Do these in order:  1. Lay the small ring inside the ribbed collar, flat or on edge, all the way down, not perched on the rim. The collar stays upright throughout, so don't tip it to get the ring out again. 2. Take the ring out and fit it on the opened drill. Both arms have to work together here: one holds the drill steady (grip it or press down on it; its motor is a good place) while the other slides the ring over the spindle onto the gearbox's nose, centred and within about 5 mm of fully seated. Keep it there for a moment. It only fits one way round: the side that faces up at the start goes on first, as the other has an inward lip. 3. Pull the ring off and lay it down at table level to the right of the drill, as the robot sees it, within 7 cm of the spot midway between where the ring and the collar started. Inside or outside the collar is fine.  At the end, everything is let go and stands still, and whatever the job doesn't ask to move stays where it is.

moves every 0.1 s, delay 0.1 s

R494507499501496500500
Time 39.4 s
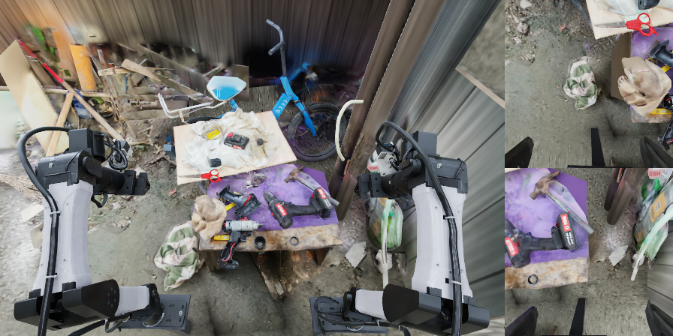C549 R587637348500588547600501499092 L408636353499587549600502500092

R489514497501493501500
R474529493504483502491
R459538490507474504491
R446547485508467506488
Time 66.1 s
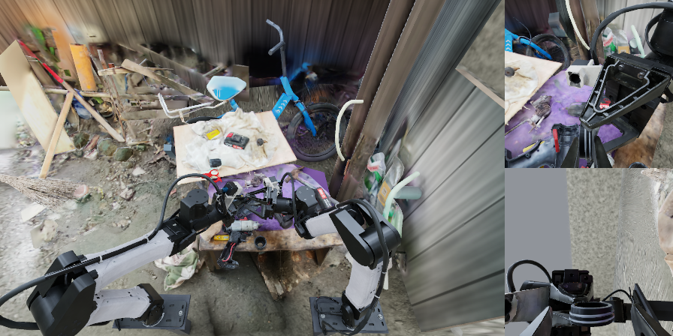C549 R490661356401492512492600501066 L493659357576528559560507420011

R499498501
R499498501
R500499501501501500492
R500499501500501500492
R500499500500500500485
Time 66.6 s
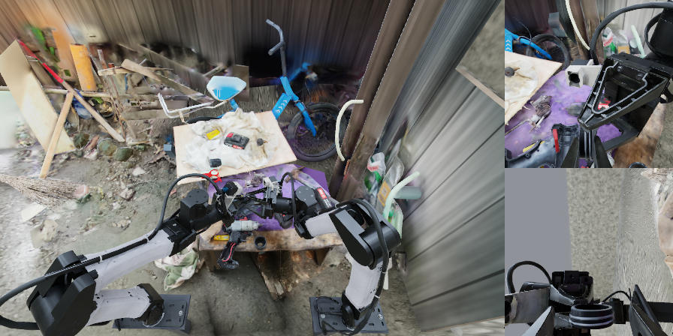C549 R490661356401492513492600501055 L493659357576528559560507420011

R500499500500500501485
R500498500500500501485
R500499500500500500485
R500500499500500500485
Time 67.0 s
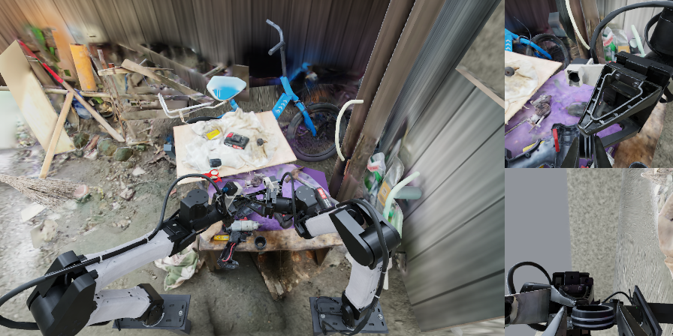C549 R490661357401492513492600501038 L493660357576528559560507420011

R500500499500500500485
R500500498500499500485
R500500497501498500485
R500500497501498500492
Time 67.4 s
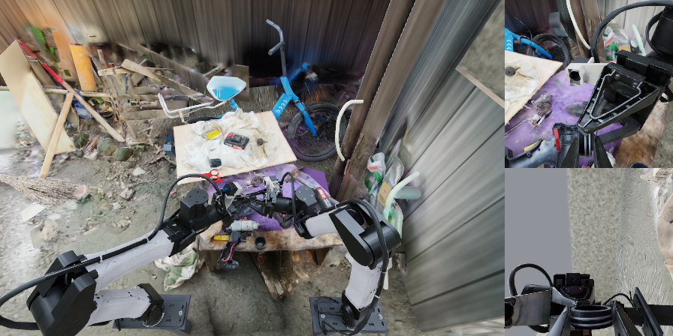C549 R490661357401492514492600501035 L492660357575528559560507420011

R500500497500499500492
R500500498500499500492
R500500498
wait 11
L500499500500500499528
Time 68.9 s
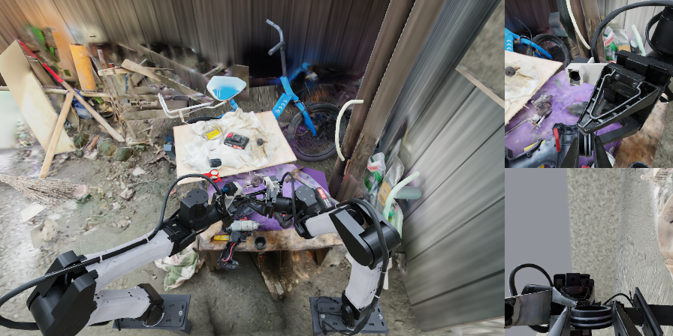C549 R490661357401492514492600501035 L492660357575528559560507420011

L500499500500500499528
L500499500501500500515
R501501504
R501501505
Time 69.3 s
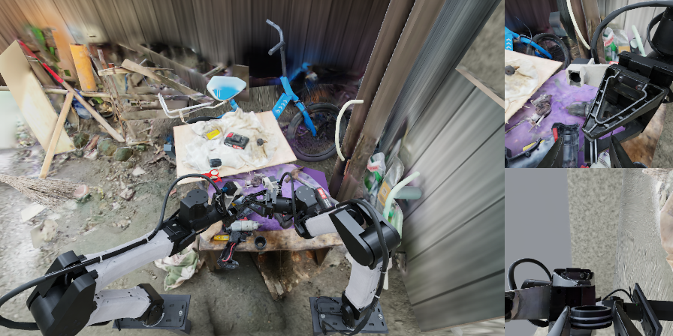C549 R490660355401491511492600501035 L492660357576528559560506421038

R501501504
R501501504 L495498496
R501501503 L490496492
R501501503 L478496483501501504500
R501501503 L466502476500503509500
R503504502504504497490 L465524484498509523500
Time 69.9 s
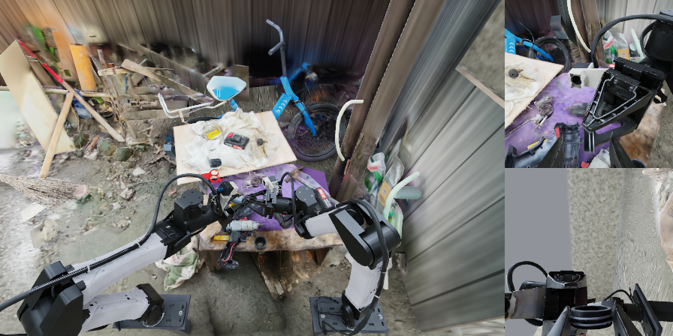C549 R490660356401491511491600501035 L486656353575529560560508421038

R506507502509505494490 L471540494498515533500
R512513500522508485490 L478548503498525537500
R519512498535509478490 L480542507499533535500
R523508498548505472490 L484544507499537527500
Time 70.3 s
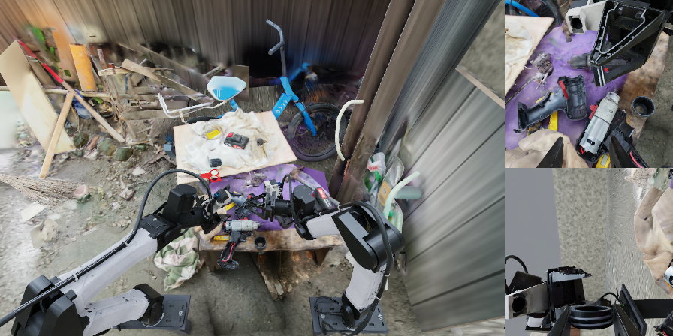C549 R493670354402512517514599508034 L473675352564567539538516409038

R525508501555501468490 L488546506499539519500
R525509504558493466490 L498543502500530510500
R523507508558487464490 L506537500503521503500
R520501513557478465490 L509524498503513499500
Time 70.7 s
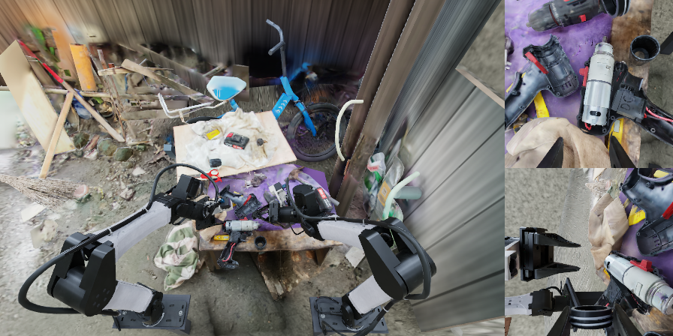C549 R501681351411542518546581537034 L472686355563575523512520403038

R519498514555471466490 L506525492499508500500
R519499515551464468490 L503523488495505501500
R519503514546459469490 L501519488495503501500
R518509514540454472490 L501515489495503500500
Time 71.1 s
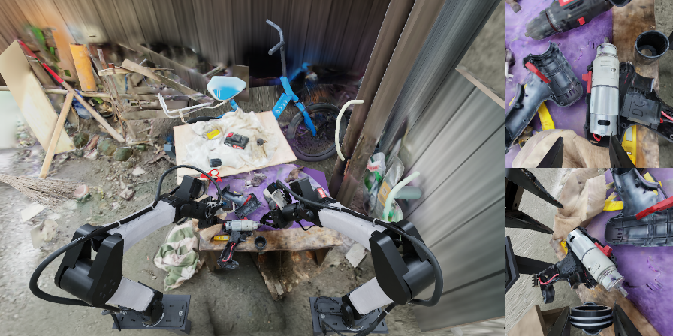C549 R508685351427568511549540577034 L473689356564574523509523403038

R518516512534451473490 L500515489495503500500
R514523512528452478490 L500514489495503500500
R509527512523455483490 L500514489495503500500
R502529510516468490490 L500511491496502500500
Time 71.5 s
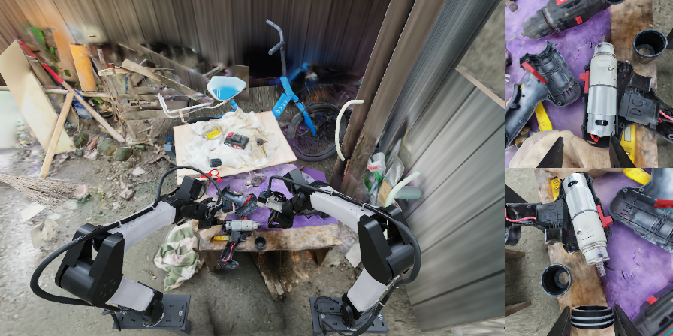C549 R514694352447585498514512598034 L473691355564574521508521402038

R496529507511480496490 L501507494497501500500
R493520505507489500490 L501503497
R493516499503494500490 L501501498
R497513494499496500490 L500501499
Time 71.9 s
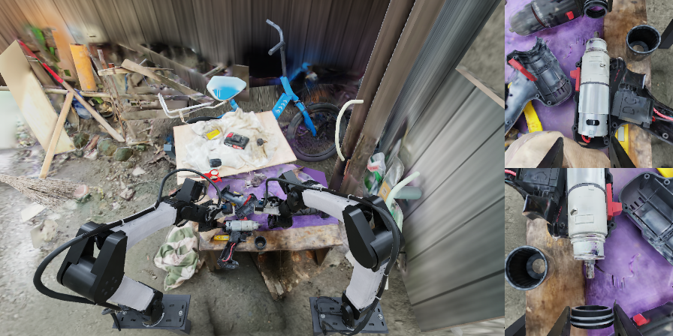C549 R514701356451587499499500600034 L473692354564574519507519402038

R499510493498497500490
R499507494498498501490
R499506495
R499506495
